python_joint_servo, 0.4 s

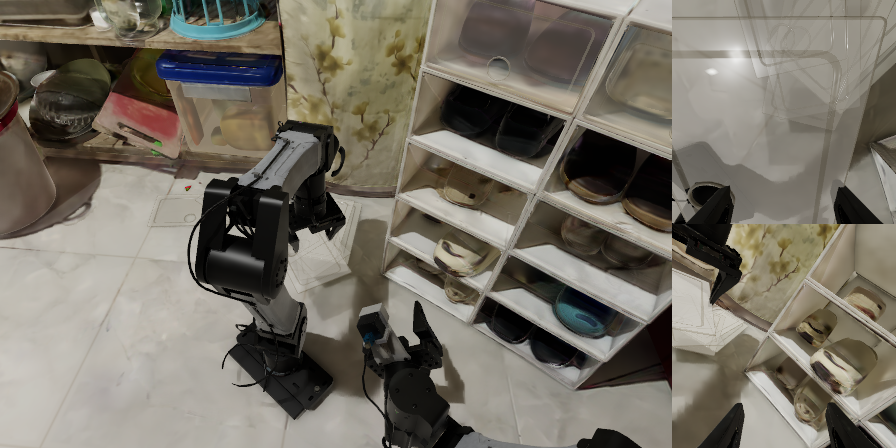R joints 88 115 53 59 49 -30, 145 167 165, 78 62 -4, 55 -65 53, 60. L joints 28 75 60 -76 0 -41, 178 403 128, -1 0 -100, 93 -37 -1, 69. Camera -196 5 786, 50 45 -74, 67 -74 0
right.servo_j([1.541, 2.000, 0.917, 1.023, 0.862, -0.516])
right.gripper.move(0.060)
left.servo_j([0.482, 1.303, 1.042, -1.318, 0.003, -0.709])
left.gripper.move(0.069)

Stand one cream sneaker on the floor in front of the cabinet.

right.servo_j([1.562, 2.095, 1.093, 0.858, 1.123, -0.163])
right.gripper.move(0.075)
left.gripper.move(0.059)
